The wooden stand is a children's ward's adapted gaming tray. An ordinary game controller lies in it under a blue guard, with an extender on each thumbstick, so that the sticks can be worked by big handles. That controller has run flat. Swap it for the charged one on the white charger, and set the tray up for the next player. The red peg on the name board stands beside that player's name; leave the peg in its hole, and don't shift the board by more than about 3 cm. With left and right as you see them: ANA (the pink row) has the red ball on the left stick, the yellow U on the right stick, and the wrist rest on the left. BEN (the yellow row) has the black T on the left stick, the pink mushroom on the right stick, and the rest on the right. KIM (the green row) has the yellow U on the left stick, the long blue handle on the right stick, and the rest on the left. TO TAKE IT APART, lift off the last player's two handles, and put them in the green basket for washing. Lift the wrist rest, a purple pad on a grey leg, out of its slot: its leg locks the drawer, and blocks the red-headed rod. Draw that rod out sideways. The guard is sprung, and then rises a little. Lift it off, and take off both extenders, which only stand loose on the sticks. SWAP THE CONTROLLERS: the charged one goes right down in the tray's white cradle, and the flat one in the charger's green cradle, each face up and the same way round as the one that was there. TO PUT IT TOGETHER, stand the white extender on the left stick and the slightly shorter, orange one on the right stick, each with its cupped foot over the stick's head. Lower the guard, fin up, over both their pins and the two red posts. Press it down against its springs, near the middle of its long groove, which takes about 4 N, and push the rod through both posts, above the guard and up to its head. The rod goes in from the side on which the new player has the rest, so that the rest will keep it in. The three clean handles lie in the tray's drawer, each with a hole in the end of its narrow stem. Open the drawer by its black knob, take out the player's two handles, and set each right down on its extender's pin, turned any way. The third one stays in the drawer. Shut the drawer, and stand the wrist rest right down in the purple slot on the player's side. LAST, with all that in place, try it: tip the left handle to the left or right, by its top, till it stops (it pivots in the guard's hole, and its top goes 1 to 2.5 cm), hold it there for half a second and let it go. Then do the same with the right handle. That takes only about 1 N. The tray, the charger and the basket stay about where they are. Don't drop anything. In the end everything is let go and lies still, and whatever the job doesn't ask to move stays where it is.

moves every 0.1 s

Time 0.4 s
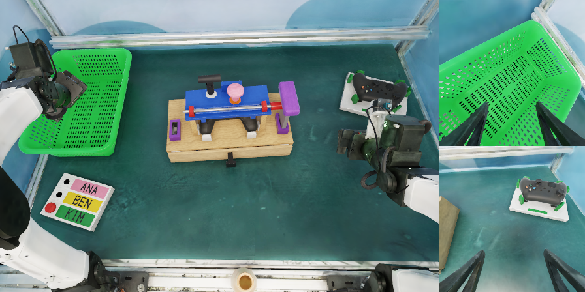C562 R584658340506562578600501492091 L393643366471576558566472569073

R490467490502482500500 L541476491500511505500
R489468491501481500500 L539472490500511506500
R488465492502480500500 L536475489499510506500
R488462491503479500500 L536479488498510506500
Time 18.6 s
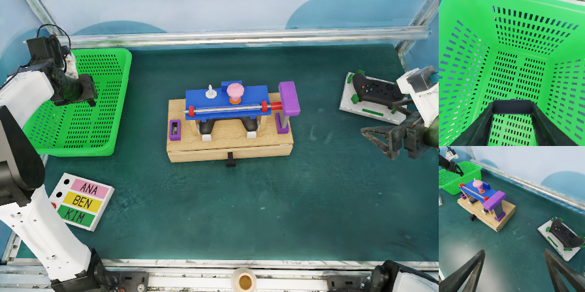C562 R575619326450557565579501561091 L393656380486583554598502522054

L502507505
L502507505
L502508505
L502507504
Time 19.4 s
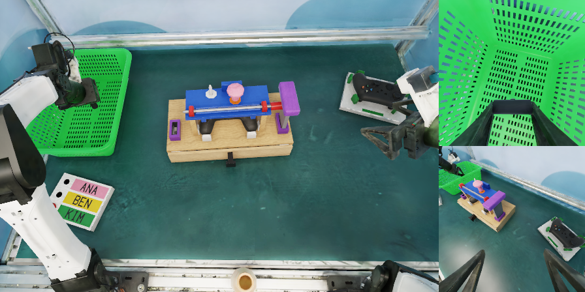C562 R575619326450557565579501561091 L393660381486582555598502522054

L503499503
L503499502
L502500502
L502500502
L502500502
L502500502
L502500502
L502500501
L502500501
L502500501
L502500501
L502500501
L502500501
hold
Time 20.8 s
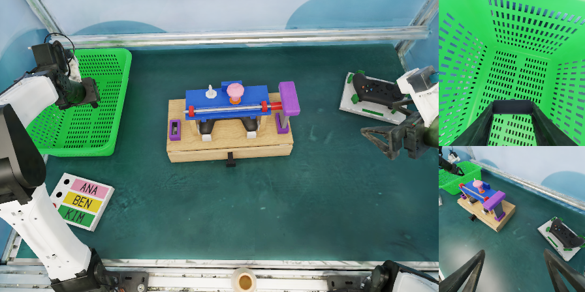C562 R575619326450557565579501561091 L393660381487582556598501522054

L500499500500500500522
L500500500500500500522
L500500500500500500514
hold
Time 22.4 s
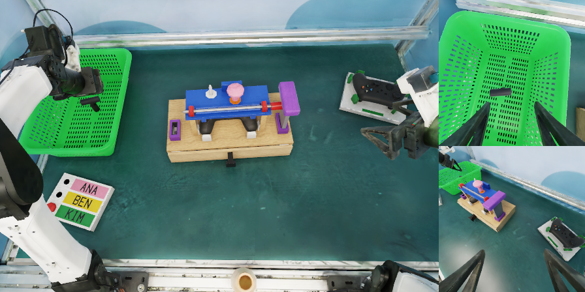C562 R575619326450557565579501561091 L404644378492581557599501513065

L550471484502514500491
L532485483499509500500
L531486483499509500500
L534481484501509500500
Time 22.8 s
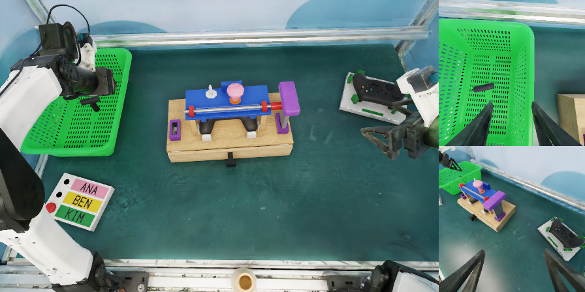C562 R575619326450557565579501561091 L415642375498582557600501502059

L543476483502511500500
L535476486503510500500
L534476486503510500500
L534479485502510500500
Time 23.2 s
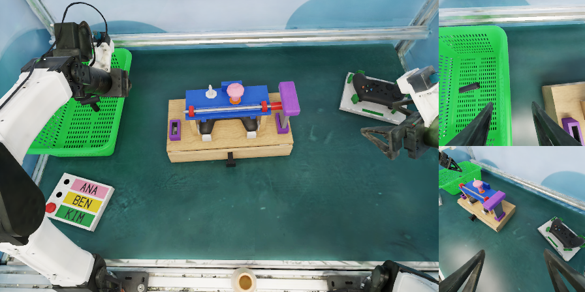C562 R575619326450557565579501561091 L427638371505581558600501490059

L540479483502511500500
L534480485502509500500
L534479484502509499500
L534479484502509499500
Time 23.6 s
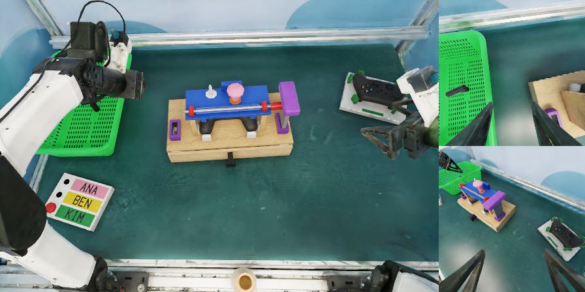C562 R575619326450557565579501561091 L439636369511580558598501480059

L539478482502511499500
L532480484501509500500
L533480483501510500500
L533479484502510500500
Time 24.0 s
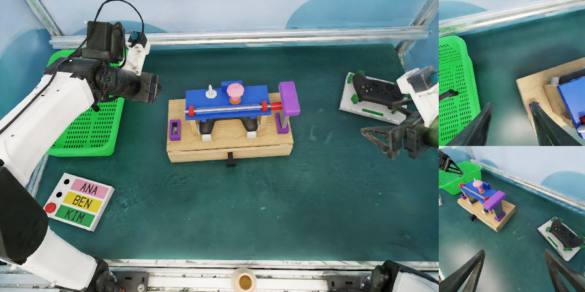C562 R575619326450557565579501561091 L450634365518581556595501470059

L539475483503511499500
L532474486503509499500
L532472487504509499500
L533470488504509499500
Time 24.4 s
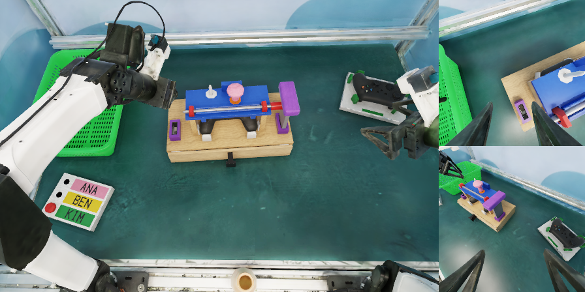C562 R575619326450557565579501561091 L461633361523581553591500459059

L539466487505511498500
L532467490505509498500
L532469489505509498500
L533470489504509499500
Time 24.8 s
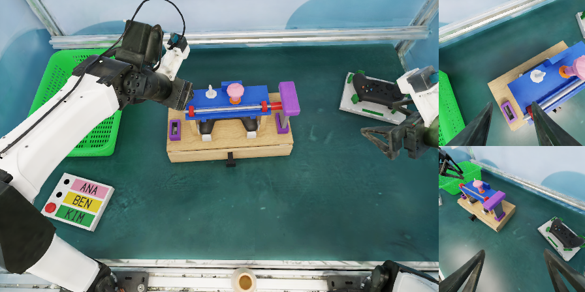C562 R575619326450557565579501561091 L472630357530580552587500450059

L539469487504511499500
L532472490504509499500
L530478490502508499500
L528483491501508499500
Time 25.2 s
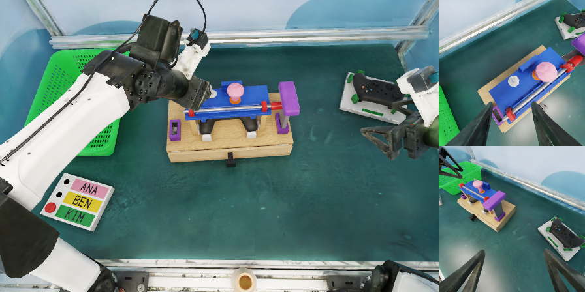C562 R575619326450557565579501561091 L483624354536578551581501441059

L529483492501508499500
L528484491501508499500
L522485492501506499500
L517486494501505500500
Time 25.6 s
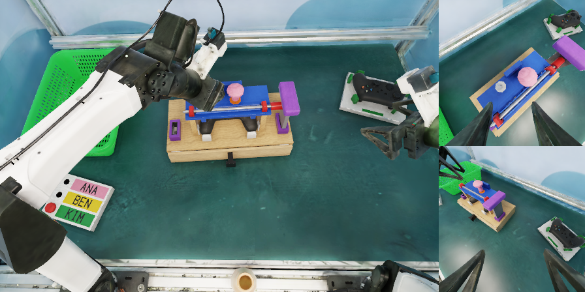C562 R575619326450557565579501561091 L491622352540578549576501436059

L514487495501504500500
L512487496501504500500
L510488496501503499500
L510487496501503499500
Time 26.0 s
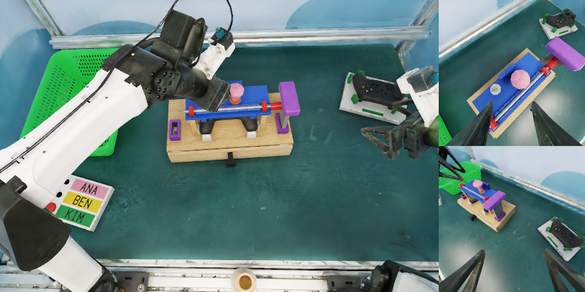C562 R575619326450557565579501561091 L494621351541578547574501433059

L511487496501503499500
L512487496501503499500
L509488496501503499500
L505489497
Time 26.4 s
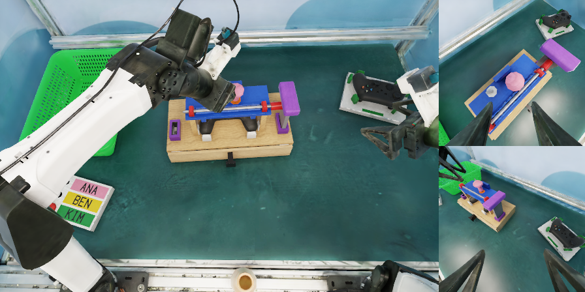C562 R575619326450557565579501561091 L497621350543578546573501431059

L503489498
L502489499
L502489499
L502489499
L502489499
L502489499
L502490499
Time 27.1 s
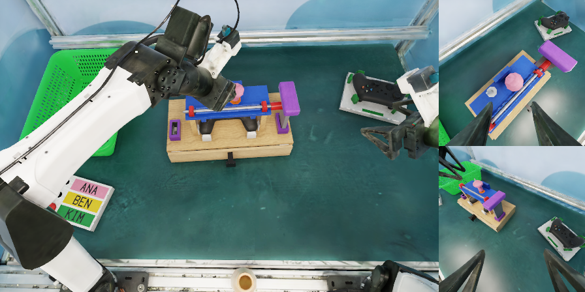C562 R575619326450557565579501561091 L497619350543577547572501431059

L501494499
L501498498
L501499498
hold
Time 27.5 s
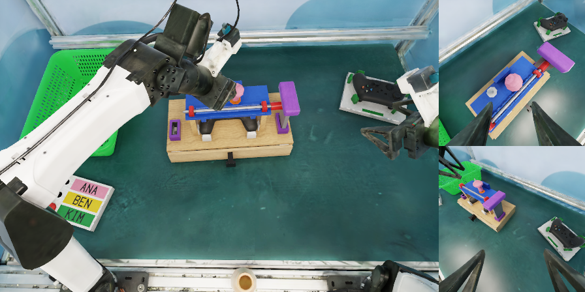C562 R575619326450557565579501561091 L498618350544577546572501431059

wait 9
L503505504
L507510508501501499500
L511517512
L513520515
L512519513
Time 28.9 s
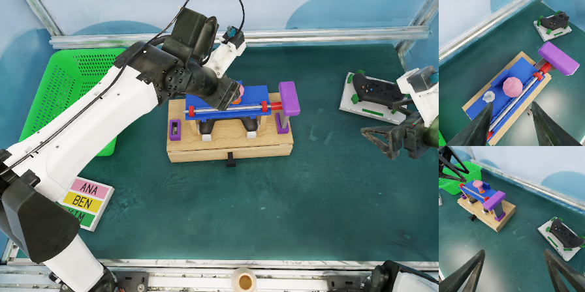C562 R575619326450557565579501561091 L500622352544577546571501430059

L510517512
L508514511
L507513510
L506513508
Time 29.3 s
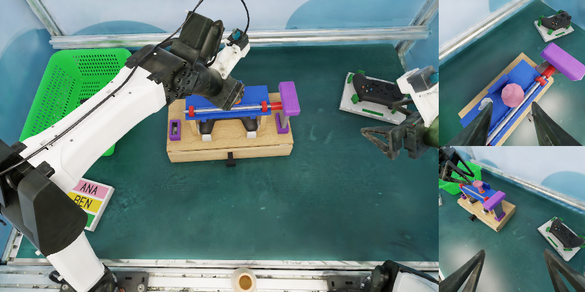C562 R575619326450557565579501561091 L502625354544577546571501430059

L506512507
L506512507
L506513507
L505513508
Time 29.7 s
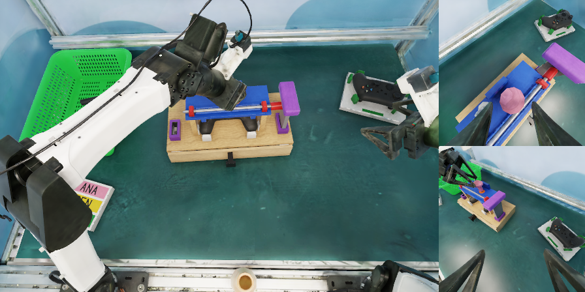C562 R575619326450557565579501561091 L504627355545577546571501430059

L504510506
L503508505
L502506504
L502505503
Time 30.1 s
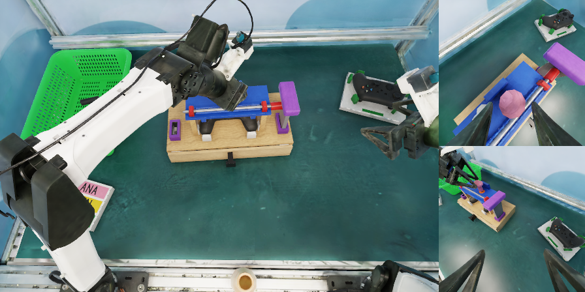C562 R575619326450557565579501561091 L504628356545577546571501430059

L501506503
L501506503
L501506503
L501506503
L501506503
L501506503
L501506503
L501506503
L501507502
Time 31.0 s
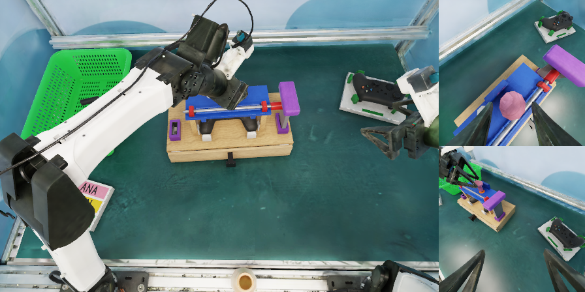C562 R575619326450557565579501561091 L505628357545576547571501430059

L500507501
L499507500
L499506499
L499505499
L498506499
L498506499
L498506499
L498506499
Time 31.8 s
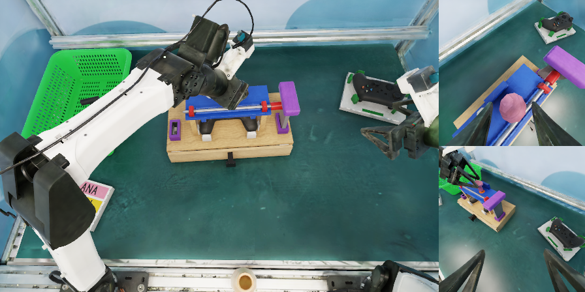C562 R575619326450557565579501561091 L505628357545576547571501430059

L498506499
L499505499
L499503500
hold
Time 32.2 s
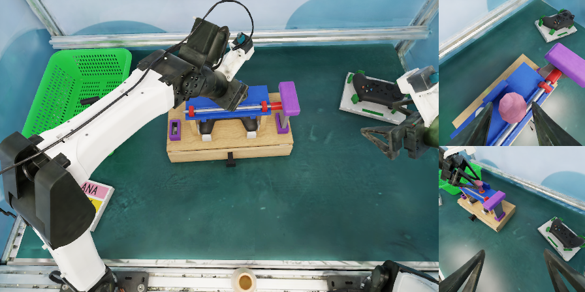C562 R575619326450557565579501561091 L505629357545576547571501429059

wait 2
L499501500500499500495
L499501500500499500495
L499500500500499500490
L500498500500499500490
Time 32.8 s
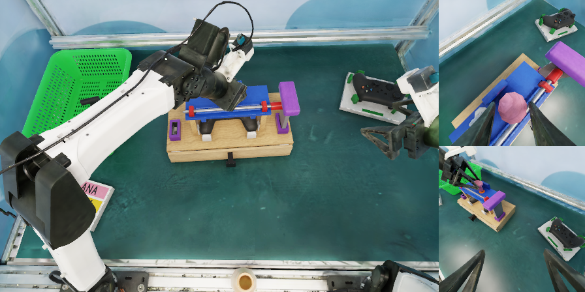C562 R575619326450557565579501561091 L505630356545576546571501430049

L500498500500500500490
L500498500500500500490
L500498500500500500490
L500498500500499500490
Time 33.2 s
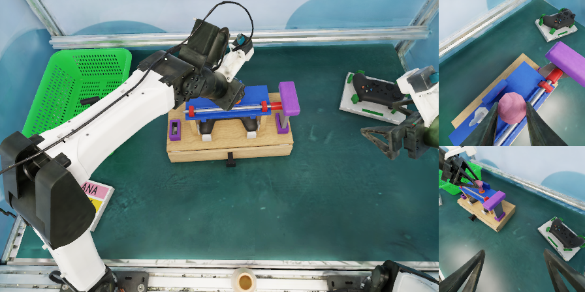C562 R575619326450557565579501561091 L505630356545576546571501430040

L500498500500499500490
L500498500500500500495
L500498500500500500495
L500492501500500500495
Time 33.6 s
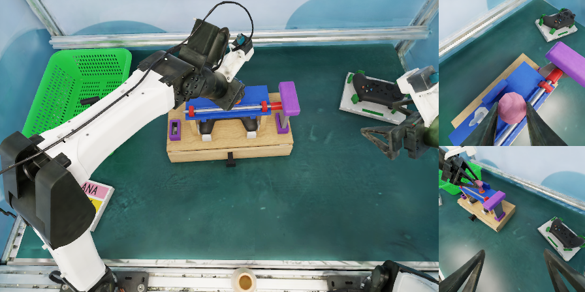C562 R575619326450557565579501561091 L505630356545576546571501430040

L500487501500500500505
L500479501
L500472501
L499466500
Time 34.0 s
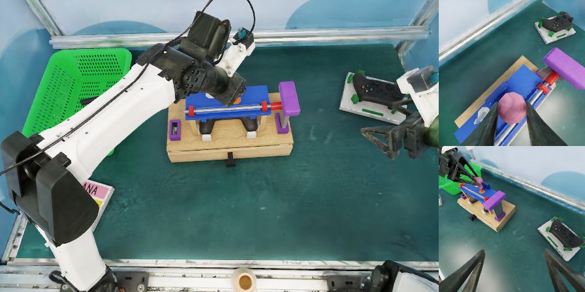C562 R575619326450557565579501561091 L505626357545576546571501430040

L498466498
L498468497
L497472496
L496483495
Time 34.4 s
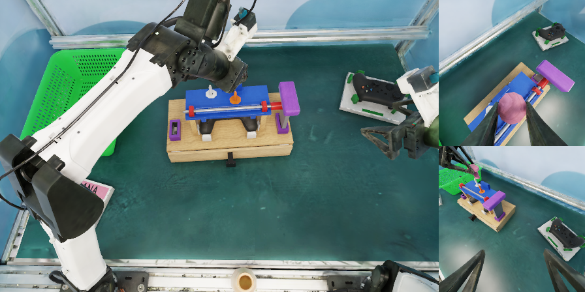C562 R575619326450557565579501561091 L506616358546575548571501430040

L496492495
L495498495498500502500
L497496496
L498494498
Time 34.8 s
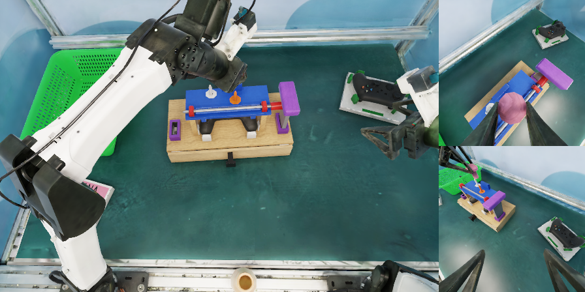C562 R575619326450557565579501561091 L505616357545576546571501430040

L498494498
L498494498
L498493498
L498493498
L498493498
L498493498
L498493498
L499493499
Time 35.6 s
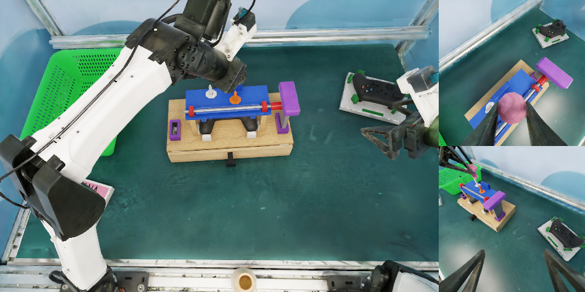C562 R575619326450557565579501561091 L505616357545577546571501430040

L499493500
L500495500
L500497500
L499497500
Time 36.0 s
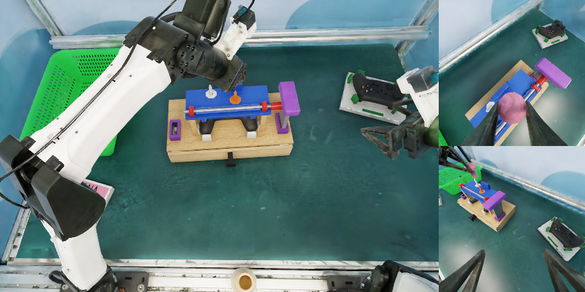C562 R575619326450557565579501561091 L505615357545577546571501430040

L500497500
L500497500
L500497500
L500497500
L500497500
L500497500
L500498500
hold
L500498500
L486498501500496500500
L472499502500493500500
L459500501499490500500
L449498501500488500500
L449492501502487499500
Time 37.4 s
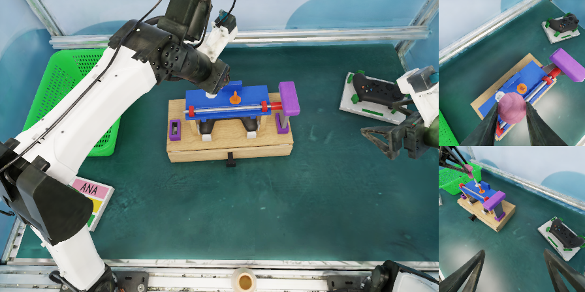C562 R575619326450557565579501561091 L494618358539580546577500436040

L451491500503487498500
L453494501503488498500
L453498502503487498500
L466498503503490499500
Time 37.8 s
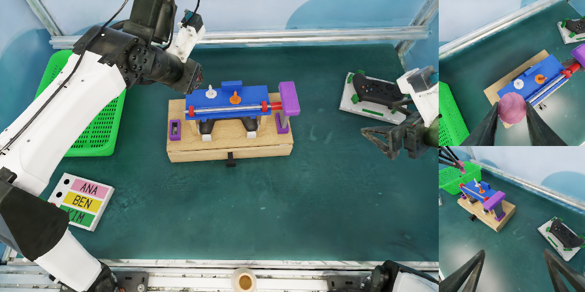C562 R575619326450557565579501561091 L479618358533580551584500446040

L467500502503491499500
L464500503503490499500
L457503501502489499500
L464499502503490499500
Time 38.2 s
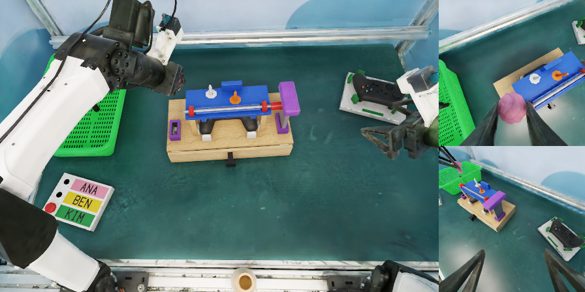C562 R575619326450557565579501561091 L467621359527580553589500454040

L465499501503490499500
L464500501503490499500
L458503500502489499500
L465501501503491499500
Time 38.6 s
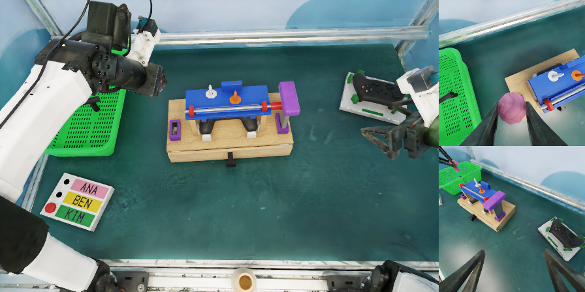C562 R575619326450557565579501561091 L456623360522581555593500463040

L466501501503491499500
L465502500503491499500
L459504500502489499500
L466502500502491499500
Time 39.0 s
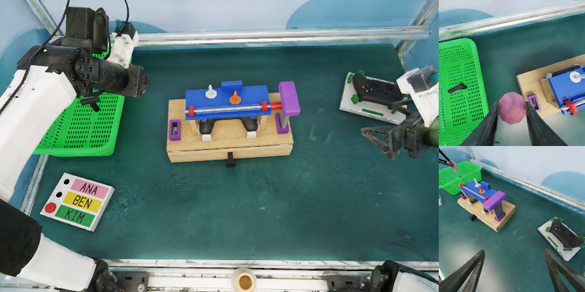C562 R575619326450557565579501561091 L444625361516581556596500473040

L467502500502492499500
L466503500502491499500
L459505499502490500500
L467503498502492500500
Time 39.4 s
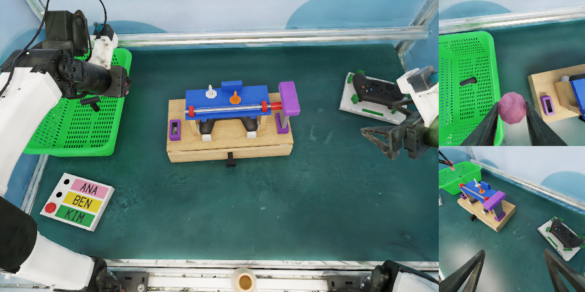C562 R575619326450557565579501561091 L432627363510581557599500483040

L468503499502492500500
L466504499502492500500
L459507500502490500500
L467507499501492500500
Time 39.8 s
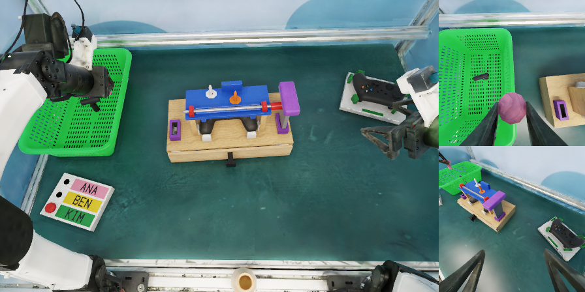C562 R575619326450557565579501561091 L421628363504581558600500494040

L470512500501493500500
L469518501500492500500
L463525501499490500500
L469523501499492500500
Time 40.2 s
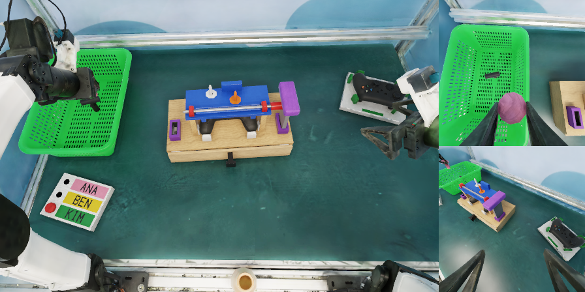C562 R575619326450557565579501561091 L411630364499581559600500502040

L473529502499492500500
L475533503499491500500
L470539503499489500500
L474532502500490500500
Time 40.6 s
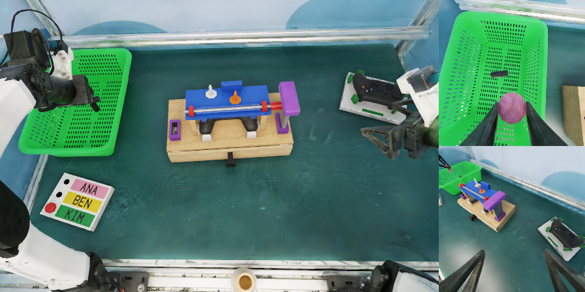C562 R575619326450557565579501561091 L404639364495582557600500510040

L474533502500489500500
L475533503501489500500
L474538504501489500500
L479532500500491500500
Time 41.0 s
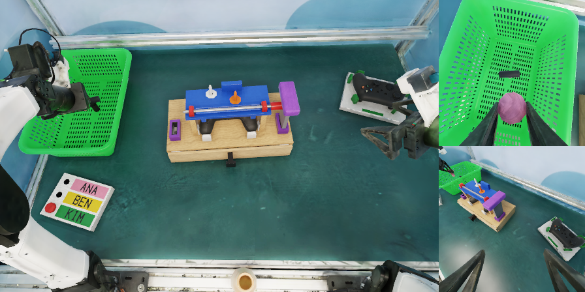C562 R575619326450557565579501561091 L397648365490582556598499518040

L485530500500493501500
L491526500501496501500
L493528500501496501500
L494529498500496500500
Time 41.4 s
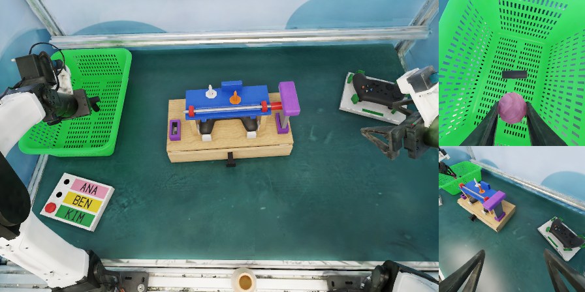C562 R575619326450557565579501561091 L395654366488582556598500521040

L494525498500497500500
L495521498
L495518497
L495519496
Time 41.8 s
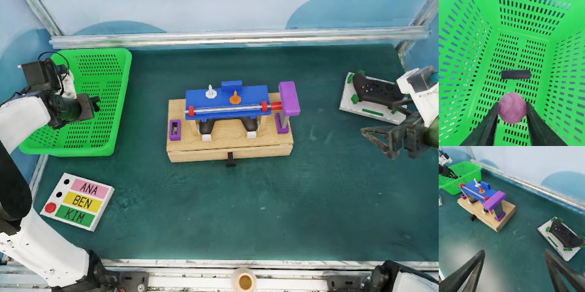C562 R575619326450557565579501561091 L395658366488582556598500522040

L496519496
L496520495
L497519495
L497516495
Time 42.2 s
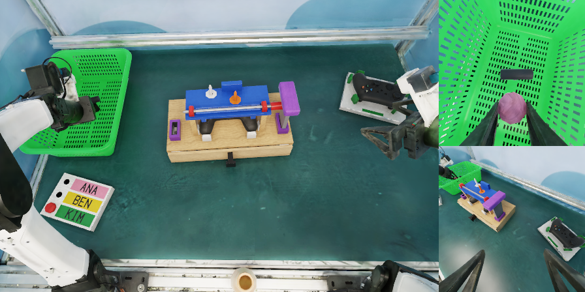C562 R575619326450557565579501561091 L395661367488582556598500522040

L497513495
L497511495
L497511494
L497512493
